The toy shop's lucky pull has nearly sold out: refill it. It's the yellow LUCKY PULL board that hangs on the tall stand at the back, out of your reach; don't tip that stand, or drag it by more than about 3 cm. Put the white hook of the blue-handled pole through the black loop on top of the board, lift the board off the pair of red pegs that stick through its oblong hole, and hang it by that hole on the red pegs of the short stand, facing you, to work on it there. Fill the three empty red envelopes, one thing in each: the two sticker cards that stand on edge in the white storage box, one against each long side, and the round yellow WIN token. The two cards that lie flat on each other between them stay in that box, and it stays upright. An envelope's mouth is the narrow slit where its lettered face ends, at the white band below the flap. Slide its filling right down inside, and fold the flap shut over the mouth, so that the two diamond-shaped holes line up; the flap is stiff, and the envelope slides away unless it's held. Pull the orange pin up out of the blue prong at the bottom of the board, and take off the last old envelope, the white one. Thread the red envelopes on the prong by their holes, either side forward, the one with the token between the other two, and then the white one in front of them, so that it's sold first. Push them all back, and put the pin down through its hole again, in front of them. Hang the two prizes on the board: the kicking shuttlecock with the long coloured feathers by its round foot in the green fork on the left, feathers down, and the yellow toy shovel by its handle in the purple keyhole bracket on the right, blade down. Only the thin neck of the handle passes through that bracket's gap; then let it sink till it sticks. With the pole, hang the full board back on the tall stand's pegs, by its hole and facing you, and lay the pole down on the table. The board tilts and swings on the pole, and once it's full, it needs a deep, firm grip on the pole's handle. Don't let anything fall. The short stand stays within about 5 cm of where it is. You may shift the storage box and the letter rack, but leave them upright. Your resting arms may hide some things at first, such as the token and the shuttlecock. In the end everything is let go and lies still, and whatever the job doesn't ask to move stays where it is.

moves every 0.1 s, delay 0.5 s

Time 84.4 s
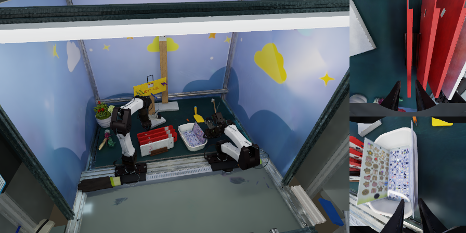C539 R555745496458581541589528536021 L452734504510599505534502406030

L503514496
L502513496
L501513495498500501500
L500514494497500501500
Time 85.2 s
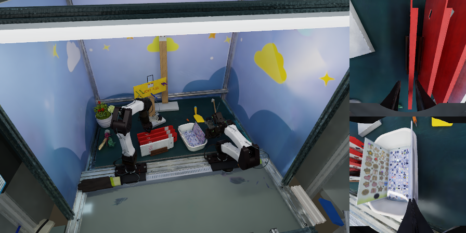C539 R555744496458581541589528536001 L454739505512599506536502407030

L500506495
L500506494
L500507494
L499505495
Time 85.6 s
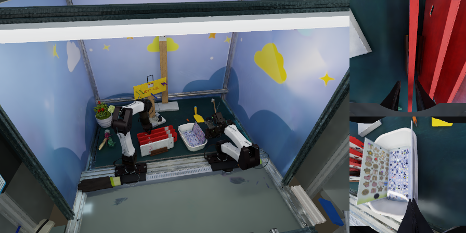C539 R555744496458581541589528536001 L454741505511599505536501407030

L499503498
hold
hold
hold
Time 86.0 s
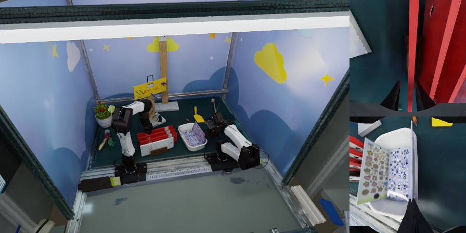C539 R555744496458581541589528536001 L454742504511599505536500407030

hold
L499500500500500500470
L499500499500500500470
L499500499500500500489
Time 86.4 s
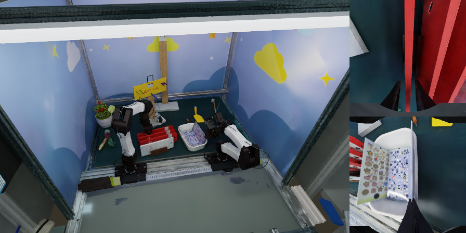C539 R555744496458581541589528536001 L454743503511599504536500407030

L499500499500500500492
L499500500500500500492
L500500499500500500492
L500500499
